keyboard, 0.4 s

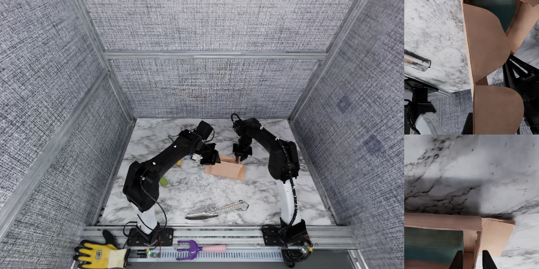R 206 825 491, -11 97 -22, 98 6 -19, 19. L 78 709 415, 62 78 -2, 22 -15 96, 2. Camera 881, 0 77 64, 100 0 0

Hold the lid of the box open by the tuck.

R> r2 L> d2 r2 s2 l1 x2
